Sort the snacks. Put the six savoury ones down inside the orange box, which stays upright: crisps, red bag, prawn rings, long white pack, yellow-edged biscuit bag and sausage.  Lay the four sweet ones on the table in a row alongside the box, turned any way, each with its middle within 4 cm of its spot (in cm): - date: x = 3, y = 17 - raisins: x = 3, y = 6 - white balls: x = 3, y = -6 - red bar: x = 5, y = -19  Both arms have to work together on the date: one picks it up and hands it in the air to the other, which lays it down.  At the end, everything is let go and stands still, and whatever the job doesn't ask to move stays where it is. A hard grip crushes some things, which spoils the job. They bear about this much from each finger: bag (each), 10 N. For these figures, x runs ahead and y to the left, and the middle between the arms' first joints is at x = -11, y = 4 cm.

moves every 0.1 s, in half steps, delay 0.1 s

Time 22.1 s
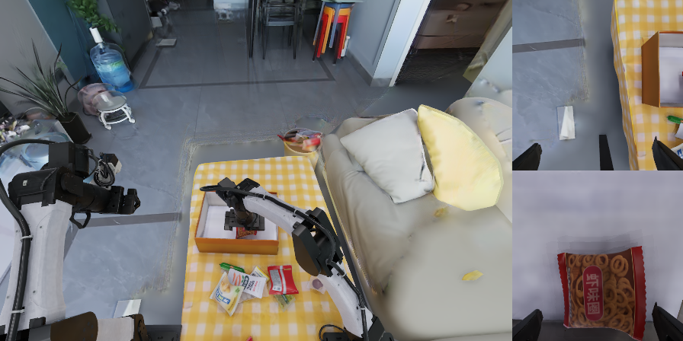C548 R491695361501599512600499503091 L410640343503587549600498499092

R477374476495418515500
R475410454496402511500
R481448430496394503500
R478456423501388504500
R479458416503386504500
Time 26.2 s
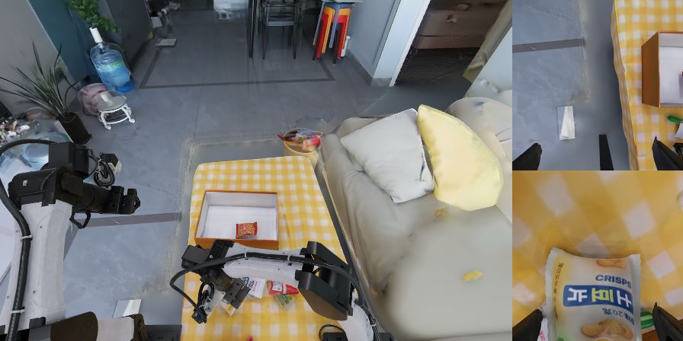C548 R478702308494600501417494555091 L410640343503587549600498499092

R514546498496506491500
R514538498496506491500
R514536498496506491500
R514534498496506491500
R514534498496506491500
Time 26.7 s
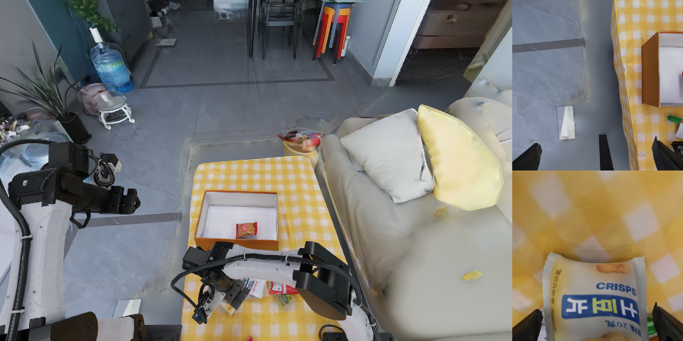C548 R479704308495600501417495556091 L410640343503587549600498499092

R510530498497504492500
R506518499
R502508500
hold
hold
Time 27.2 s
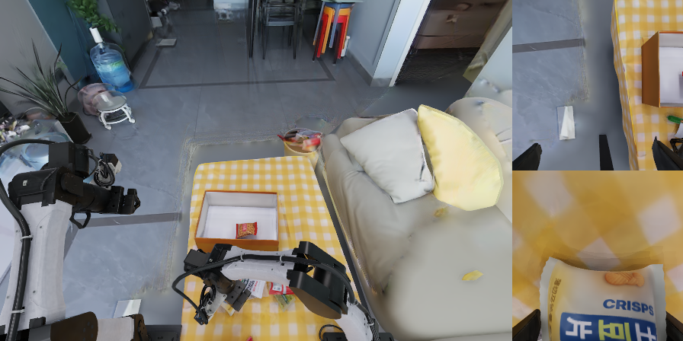C548 R480707308498600500418499558091 L410640343503587549600498499092

R500500498500500500495
R500500498500500500495
R500500500500500500495
R500500500500500500495
R500500498500500500495
R500500500500500500495
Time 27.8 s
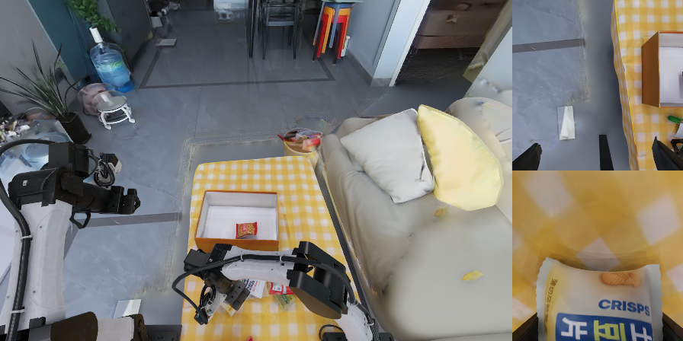C548 R480707308498600500418499558083 L410640343503587549600498499092

R500500500500500500495
R500500498500500500495
R500500500500500500495
hold
hold
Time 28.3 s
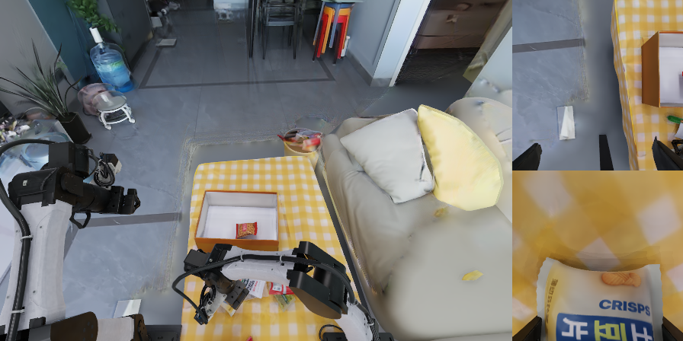C548 R480707308498600500418499558078 L410640343503587549600498499092

R500500500500500500509
R494482501500500502500
R487462504501500506500
R485436505503500508500
R481410506504500509500
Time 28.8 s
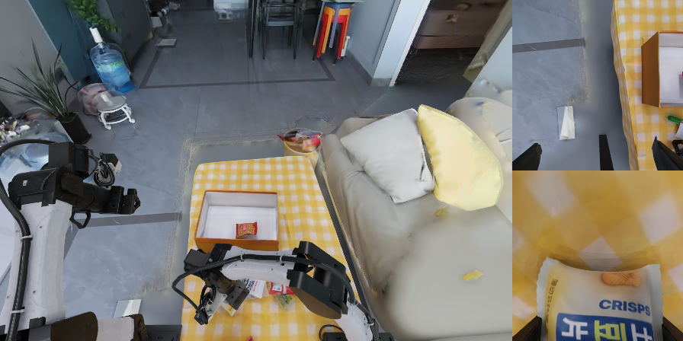C548 R480706308500600500418500558078 L410640343503587549600498499092

R487412504503500508500
R490420502503500508500
R490438502503498508500
R487448504504498511500
R485454505504498511500
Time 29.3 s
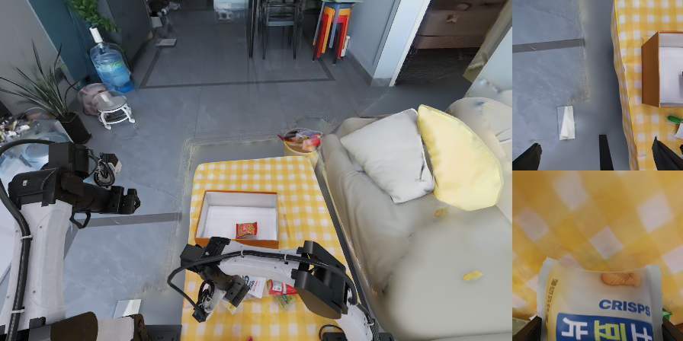C548 R481699308503600498419503558078 L410640343503587549600498499092

R484458503504498511500
R485458505504498511500
R485458505504498511500
R488462502504498511500
R492472501503500508500
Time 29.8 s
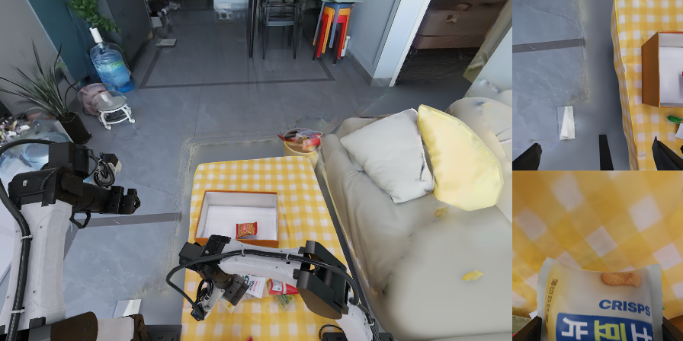C548 R480696308500600500419500558078 L410640343503587549600498499092

R496486501
hold
R502504500
R502504500
R502504500
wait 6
R501478516501504504500
R502452532501510508500
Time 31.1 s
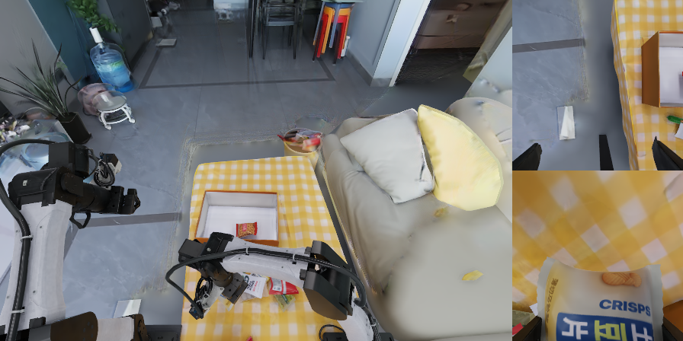C548 R480693308498600500419498558078 L410640343503587549600498499092

R513430573504526511500
R527418607506540513500
R540418629508550513500
R543420637510554512500
R547426636512556512500
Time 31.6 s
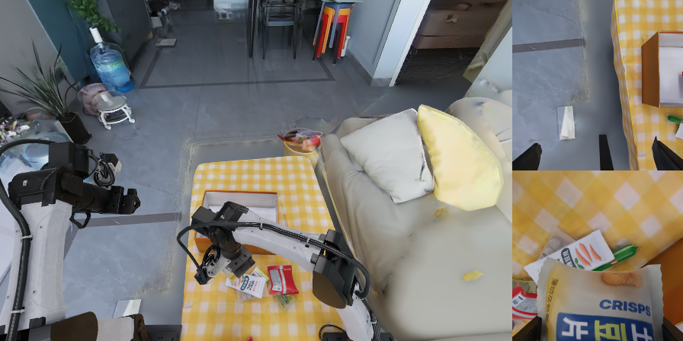C548 R486679329494600504435493576078 L410640343503587549600498499092

R549438637514556510500
R553468637515558503500
R556494638514560499500
R560542631516562489500
R566574626519562482500
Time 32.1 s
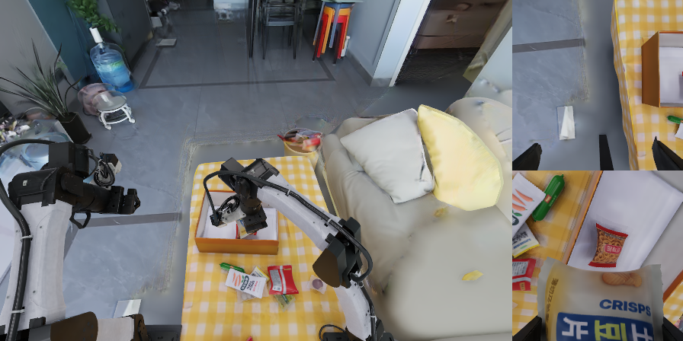C548 R498668356493598518469480593078 L410640343503587549600498499092

R565602612522556478500
R569622601522550474500
R564632572515538473500
R554634549512528475500
R537614524505518481500
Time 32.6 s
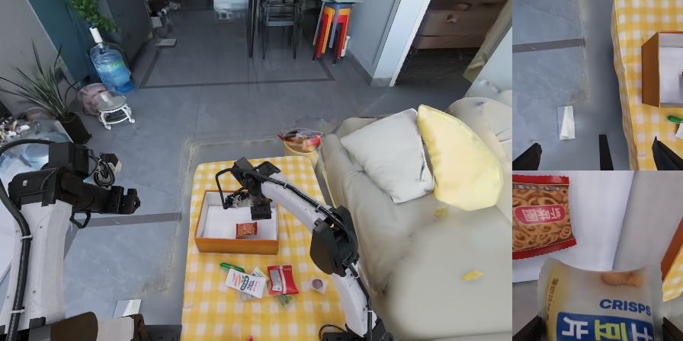C548 R507687376509594534494466594078 L410640343503587549600498499092

R524594508501510486500
R517572503500506490500
R514562499499504492500
R512548498497504492514
R511542494495504495514
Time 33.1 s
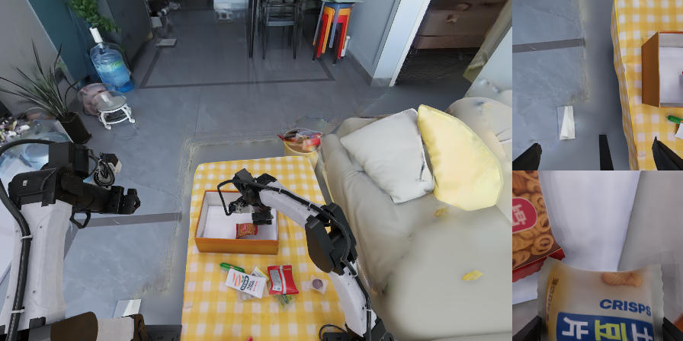C548 R508696378513592538495463593085 L410640343503587549600498499092

R509540494493504495507
R509538494493504495500
R507536495493502495500
R507536495495502495500
R507536495495502495500
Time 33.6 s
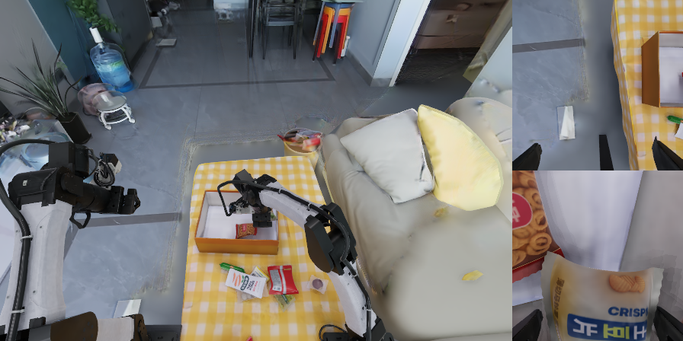C548 R508696377514592537495463593091 L410640343503587549600498499092

R507532495495502497500
R506520497
R504508499
hold
hold
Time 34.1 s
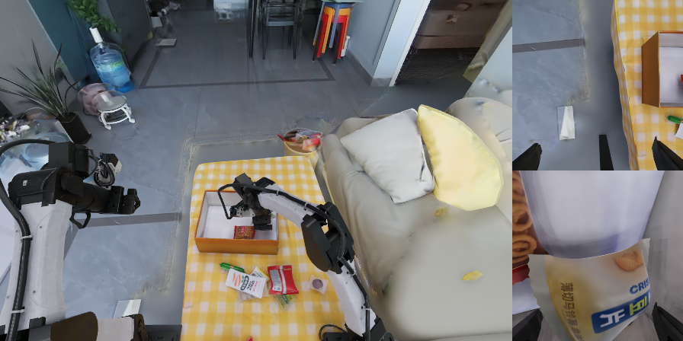C548 R509701377516592535495465594091 L410640343503587549600498499092

hold
R500496502
R500496502
hold
hold
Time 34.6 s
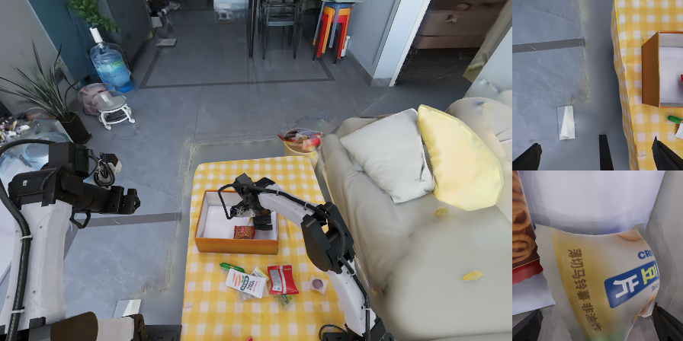C548 R509701377516592535496465594091 L410640343503587549600498499092

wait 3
R487470498503500504500
R477442494505498505500
R468404481504500509500
R463374474502504514500
R456362435496512523489
R450360403489522530489
R447386363487528541494
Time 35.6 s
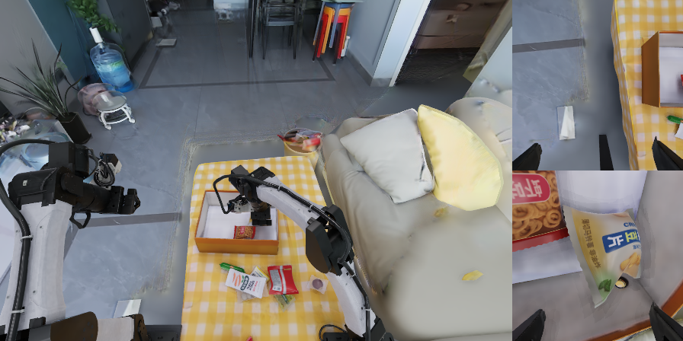C548 R508684368518595526501473596081 L410640343503587549600498499092

R437408345491534550500
R447454323493536550500
R453494318494538546500
R461536320493538540500
R465558330493540538500
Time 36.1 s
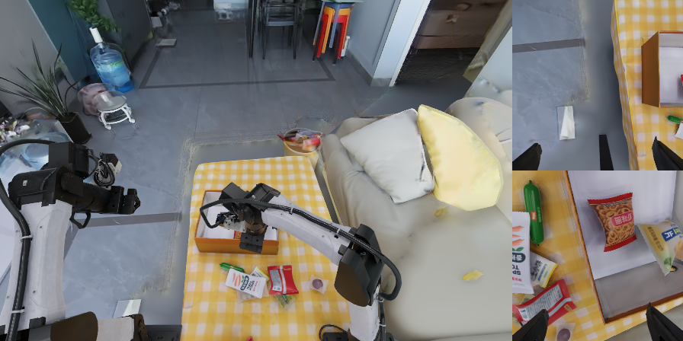C548 R499678336495597525525477594081 L410640343503587549600498499092

R470576357494538534500
R473584385495536529500
R480564436496530521500
R486540476496524513500
R487510498498516511500
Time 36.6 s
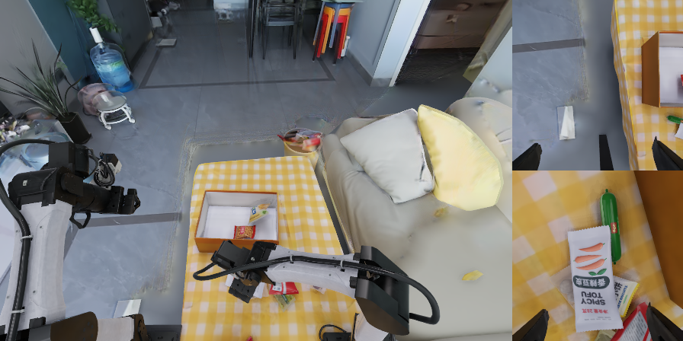C548 R493695316483595526545484588081 L410640343503587549600498499092

R493504497499508506500
R501506494
R501504494
R499500494
R497500494
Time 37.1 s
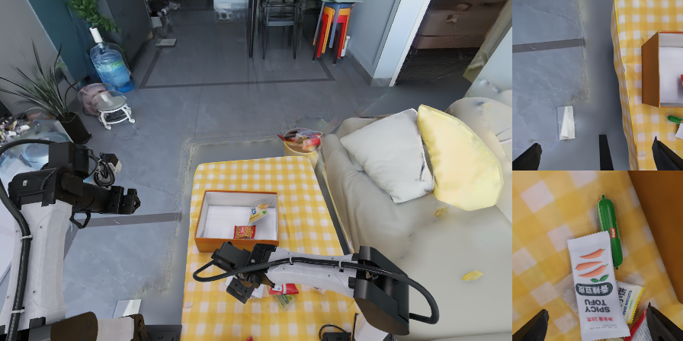C548 R492695316482595527548485586081 L410640343503587549600498499092

R499500494
hold
R502520498501490496495
R504540501504480491495
R501558508506474489500
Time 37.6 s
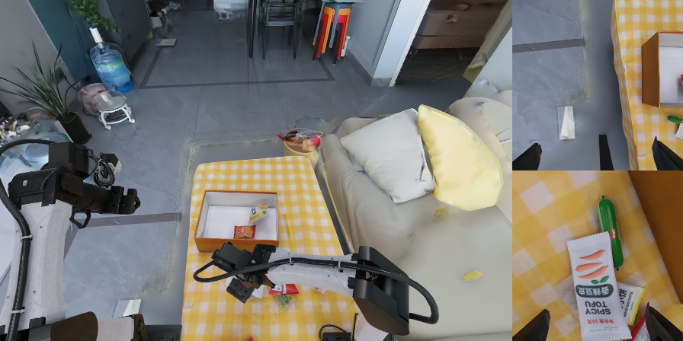C548 R492697317480594527547485587076 L410640343503587549600498499092

R500572512508472486500
R497564515506478489500
R497550515506484491500
R495532515505490495500
R495522515506492499500
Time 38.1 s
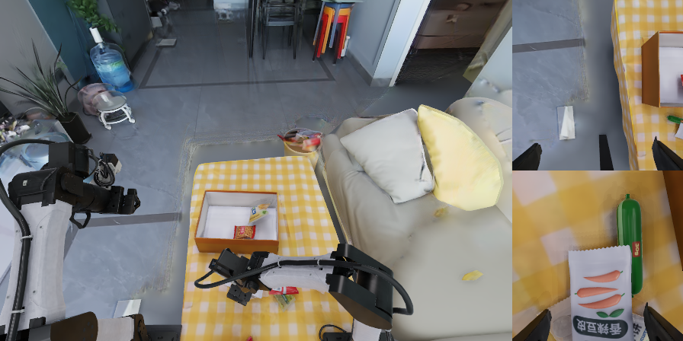C548 R489708318479594527536481591076 L410640343503587549600498499092

R500514512504496497495
R506510509503496495495
R507510507503498493495
R505508507503498493495
R505508507503498493495
